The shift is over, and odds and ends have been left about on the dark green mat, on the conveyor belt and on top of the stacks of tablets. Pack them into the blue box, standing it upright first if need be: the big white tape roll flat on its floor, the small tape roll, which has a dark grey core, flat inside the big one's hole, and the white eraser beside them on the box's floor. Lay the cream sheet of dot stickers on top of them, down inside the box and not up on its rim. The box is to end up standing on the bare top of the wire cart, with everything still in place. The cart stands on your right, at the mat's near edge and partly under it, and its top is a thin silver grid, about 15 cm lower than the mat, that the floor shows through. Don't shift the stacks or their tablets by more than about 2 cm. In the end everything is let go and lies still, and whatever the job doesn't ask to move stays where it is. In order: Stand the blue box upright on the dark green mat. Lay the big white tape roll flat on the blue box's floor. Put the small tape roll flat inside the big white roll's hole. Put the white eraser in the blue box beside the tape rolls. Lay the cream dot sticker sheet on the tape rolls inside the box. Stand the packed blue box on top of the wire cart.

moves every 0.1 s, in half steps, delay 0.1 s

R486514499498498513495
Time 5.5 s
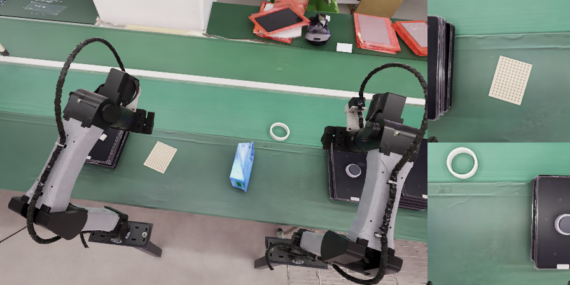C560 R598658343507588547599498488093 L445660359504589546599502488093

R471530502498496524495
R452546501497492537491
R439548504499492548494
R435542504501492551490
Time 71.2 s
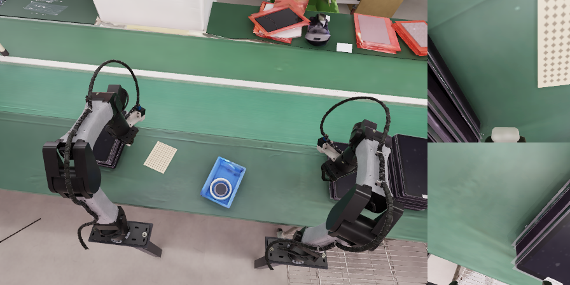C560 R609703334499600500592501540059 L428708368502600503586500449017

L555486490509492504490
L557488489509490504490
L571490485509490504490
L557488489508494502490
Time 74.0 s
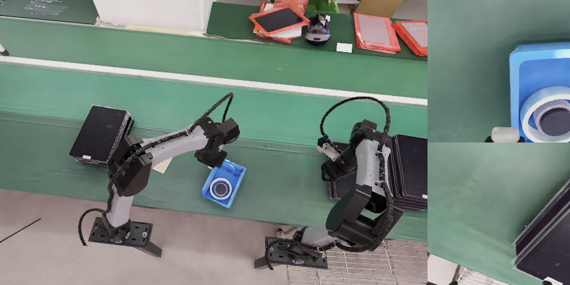C560 R609703334499600500592501540059 L507715349504600504590498456017

L543496490506496506490
L532492495506494506490
L531490500506496506490
L523492503506496506490
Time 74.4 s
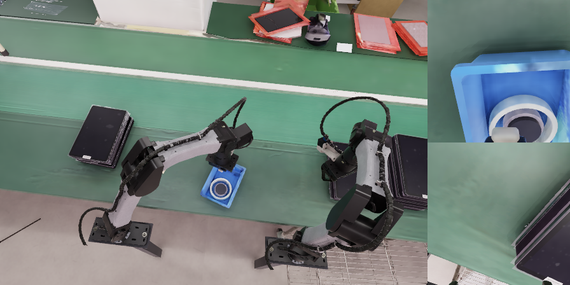C560 R609703334499600500592501540059 L514716346504600504590498457017

L517492501506496506490
L513492499506498506490
L513492499506498506490
L514490503508498505490
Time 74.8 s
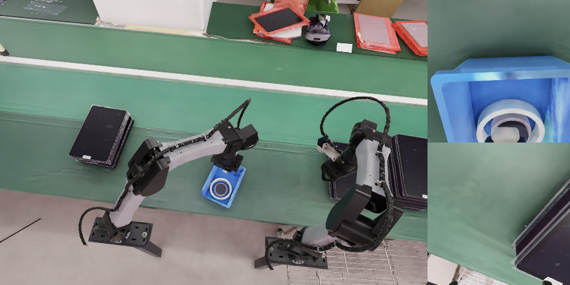C560 R609703334499600500592501540059 L518717346504600504590498457017

L514492503508498505490
L511492503508498505490
L505492504506500506490
L501490506506500506490
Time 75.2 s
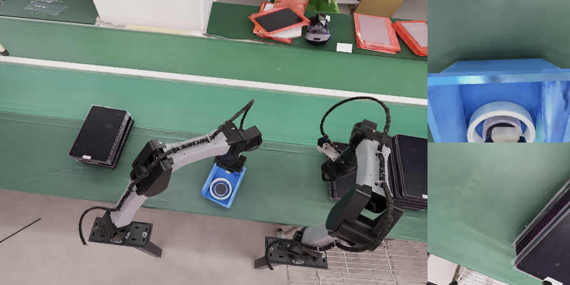C560 R609703334499600500592501540059 L520717345504600504591498458017

L498490508507500503490
L497490507507500503490
L497490507507500503490
L497490507507500503490
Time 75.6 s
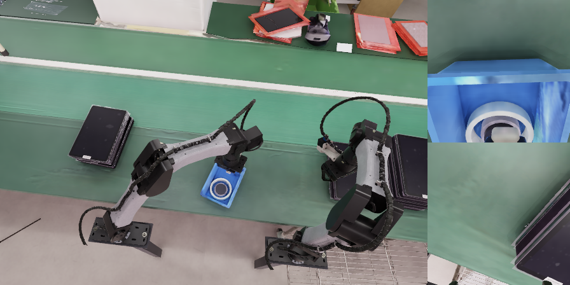C560 R609703334499600500592501540059 L520717345503600504591499458017

L497490507507500503490
L499492505
L499494503
L500496500
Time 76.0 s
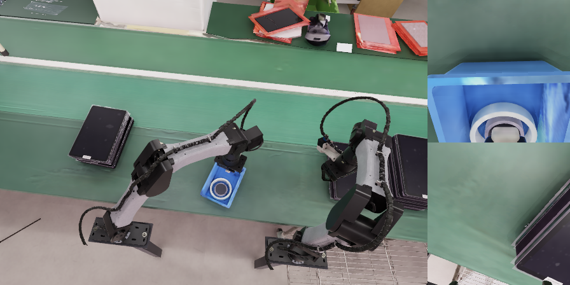C560 R609703334499600500592501540059 L520716346502600506591501458017

hold
hold
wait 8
L501526502
L502548503
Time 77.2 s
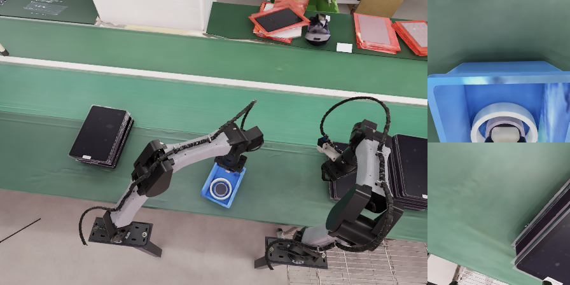C560 R609703334499600500592501540059 L520716346502600507591502458017

L502564503498498501490
L500566504
L504562507
L502566503
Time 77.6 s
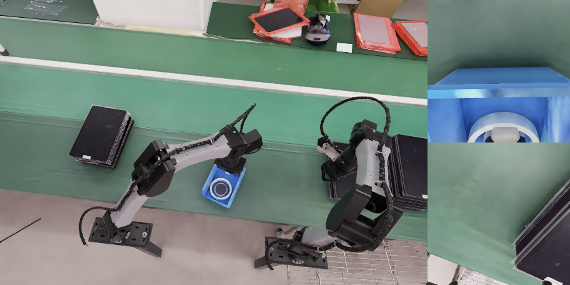C560 R609703334499600500592501540059 L520722346502600507591501458017

L501562502
L500558500
L498552501
L497552499
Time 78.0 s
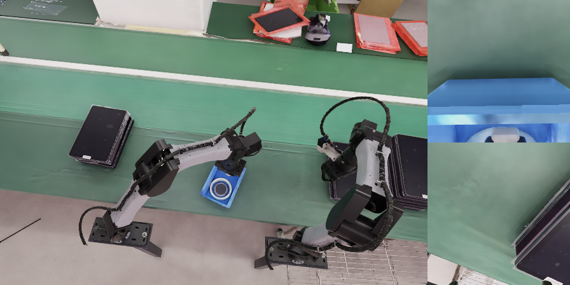C560 R609703334499600500592501540059 L521726346503600508591501458017

L496552500
L495552499
L493548497
L493540497
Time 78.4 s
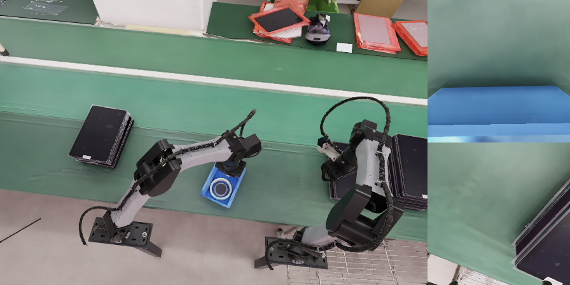C560 R609703334499600500592501540059 L521729347503600508591500458017

L493536497
L492534498496500505490
L491534496496500505490
L491534496496500505490
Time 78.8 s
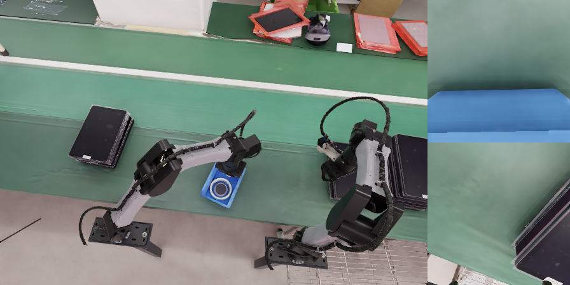C560 R609703334499600500592501540059 L521730347503600508591500458017

L492530495496500505490
L496518498
L500506500
hold
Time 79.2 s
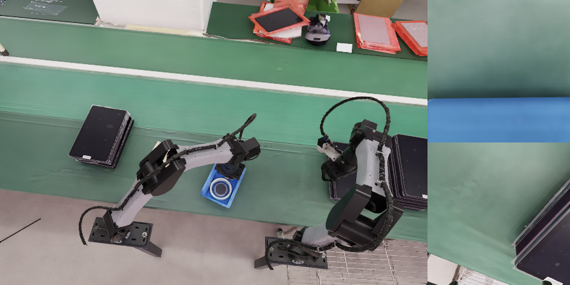C560 R609703334499600500592501540059 L520734346501600506591502458017

hold
hold
hold
hold
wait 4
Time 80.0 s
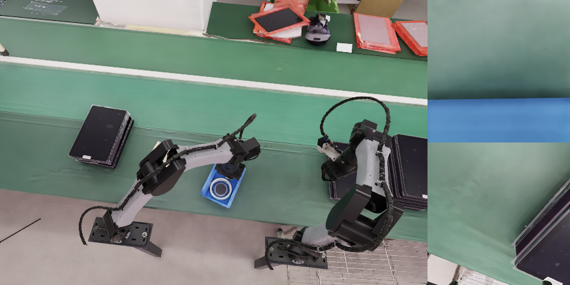C560 R609703334499600500592501540059 L520734346501600506591501458017

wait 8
L499498498500500500514
L499498498500500500513
L500496500500500500511
L500496500
L500496500
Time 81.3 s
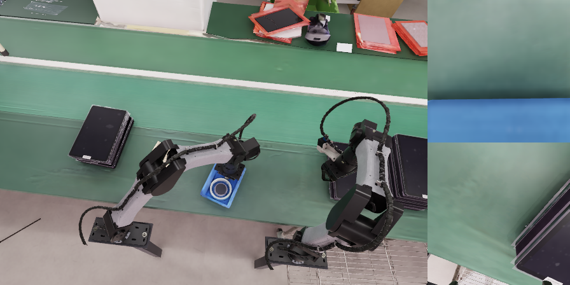C560 R609703334499600500592501540059 L520734346501600506591502458029

L500496500
L501460497
L500426496
L494394501502506499500
L488372507504514495500
L464390517503528498500
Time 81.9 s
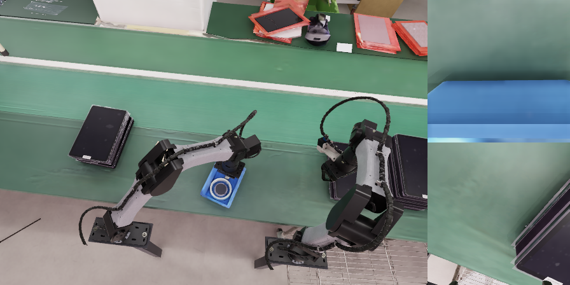C560 R609703334499600500592501540059 L519724346500600505590502457029

L442422528503542501500
L427458535500550504500
L425484534500556507500
L427496530500560507500
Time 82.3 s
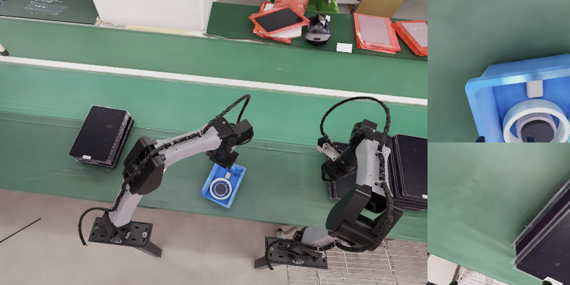C560 R609703334499600500592501540059 L509715352500600506581503442029

L436496529502564503500
L441494534504566500500
L447494539505566497500
L450496545507564496500
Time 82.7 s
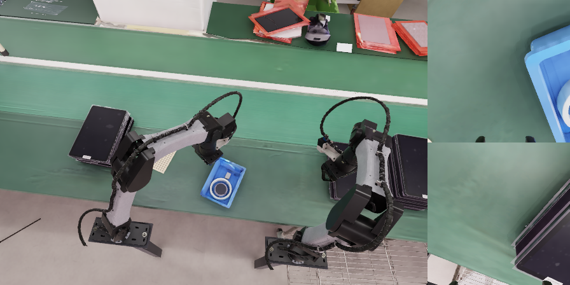C560 R609703334499600500592501540059 L496716356497600504562505422029

L448500546507564496500
L447502544505566497500
L448500546505566497500
L450500545507566496500
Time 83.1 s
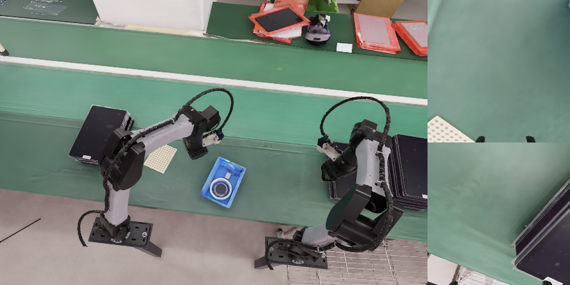C560 R609703334499600500592501540059 L484717362497600504539505408029

L449500543507566496500
L448500541505566497500
L450500545507566496500
L450502545505566497500
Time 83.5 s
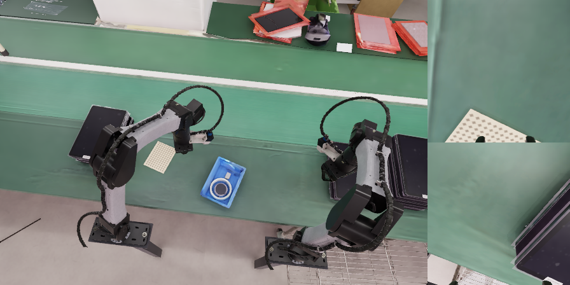C560 R609703334499600500592501540059 L473719368497600504513504401029

L449502540505566497500
L471498529504552495500
L476500526504548495500
L480498524504544495500
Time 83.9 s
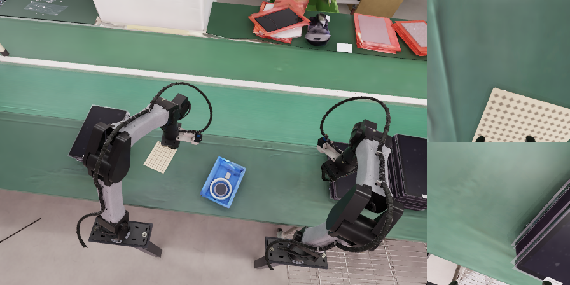C560 R609703334499600500592501540059 L464720373497600504489504401029

L480500524504542495500
L484500519504532495500
L489500516504528495500
L494500513504526495500
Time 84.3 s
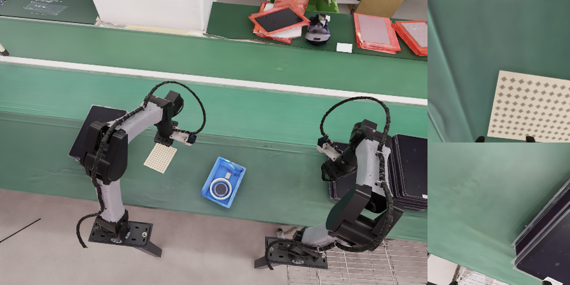C560 R609703334499600500592501540059 L459720376497600505474504403029

L493498516504522495500
L493498516503520493500
L495498515503518493500
L497498514501518495500
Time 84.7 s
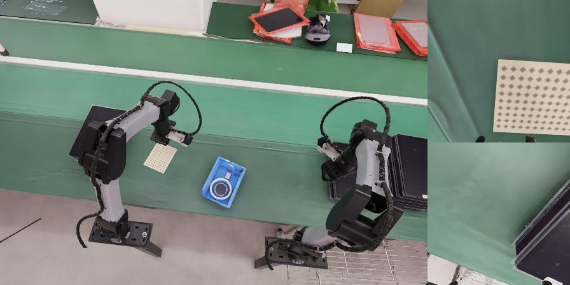C560 R609703334499600500592501540059 L456721377497600505467504406029

L498498513501518495500
L502498511501514495500
L508498509501510495500
L511498507501508495500
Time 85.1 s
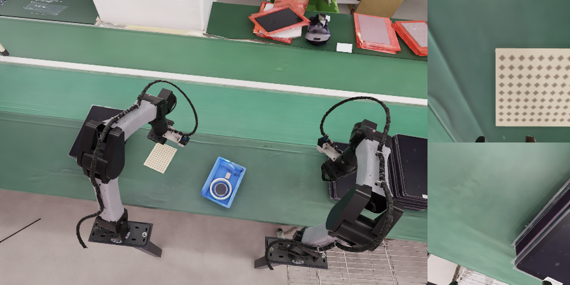C560 R609703334499600500592501540059 L454721378497600505461504408029

L511498507503506493500
L511498507503504493500
L513498506501504495500
L510498505
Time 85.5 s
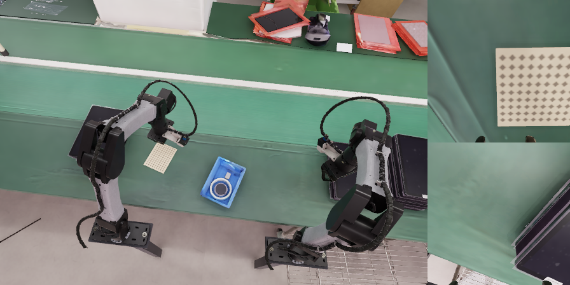C560 R609703334499600500592501540059 L455721378498600506460505408029

L508498505
L506498506
L505498504
L503498505
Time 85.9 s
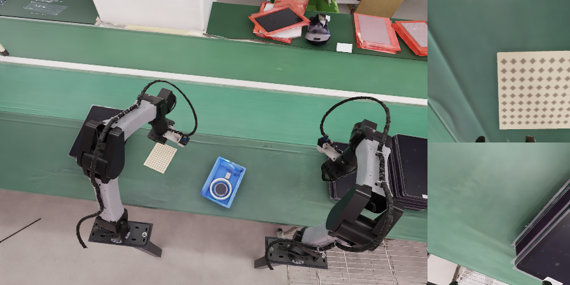C560 R609703334499600500592501540059 L455721378500600505459505409029

L503498505
L502500503
hold
L499504498
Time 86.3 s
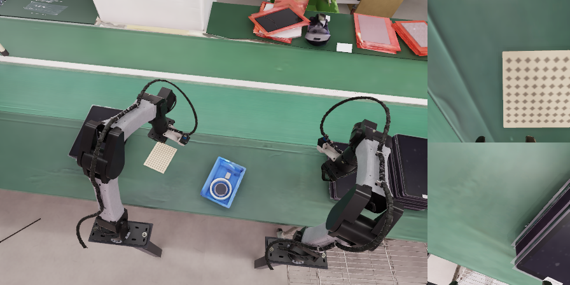C560 R609703334499600500592501540059 L456720379500600507459506409029

L499504498
L499504498
L499504498
L499504498
L499504498
L499504498
L499504498
L499504498
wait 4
L500506500
L500512500
L499518498
L499520498
L497524495
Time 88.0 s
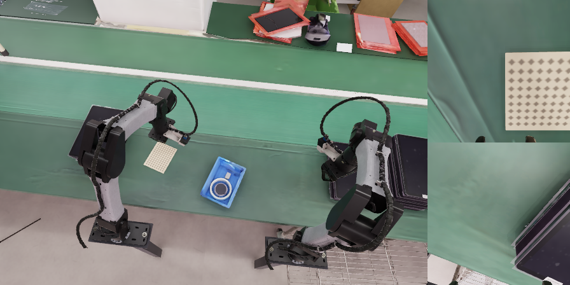C560 R609703334499600500592501540059 L456721380500600507459506409029

L497526495
L497526495
L497524495
L497524495
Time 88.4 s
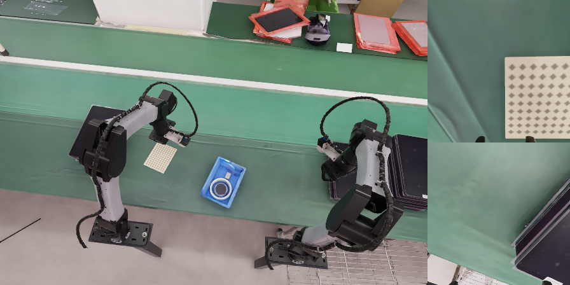C560 R609703334499600500592501540059 L456724380500600507459506409029

L497524495
L497526495
L497524495
L497524495
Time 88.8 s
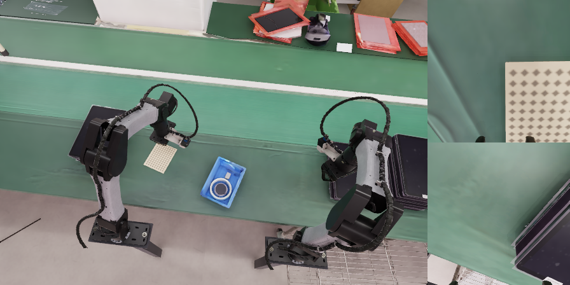C560 R609703334499600500592501540059 L456727380500600507459506409029

L499524494
L499526494
L498524492
L497524495
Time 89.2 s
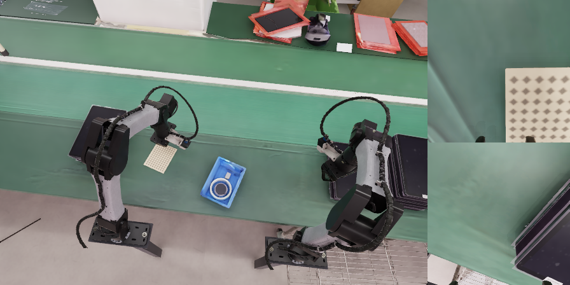C560 R609703334499600500592501540058 L456730380500600507459506409029

L497524495
L497526495
L496526493
L496524493
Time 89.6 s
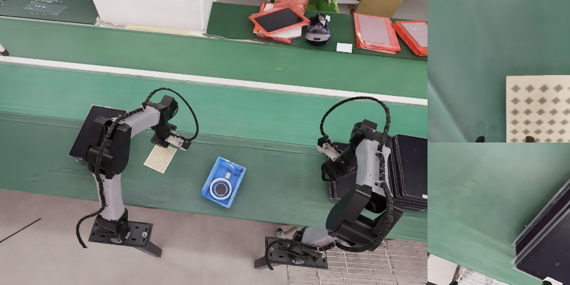C560 R609703334499600500592501540058 L456732380500600507459506409029

L496524493
L499526494
L498524492
L496528493
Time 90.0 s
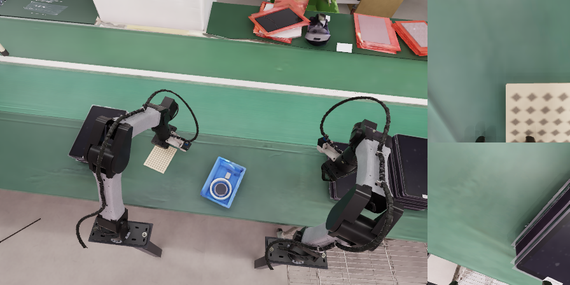C560 R609703334499600500592501540058 L456734380500600507459506409029

L500500500500500500500
L500500500
L500498500
hold
L501502502
L501506502
L501506502500500500471
L501504502500500500471
L500506504502500499489
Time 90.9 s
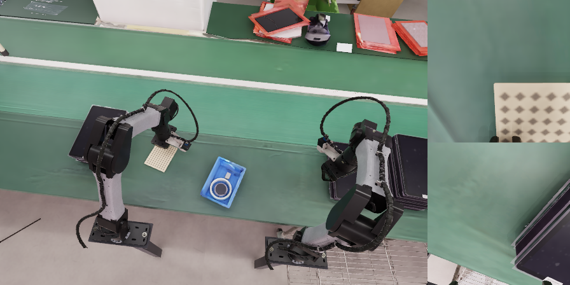C560 R609703334499600500592501540058 L456734380501600507459507409008

L500506500500500500492
L500506500500500500492
L500506500500500500492
L497470495
L495436489
L490398476
L486362466
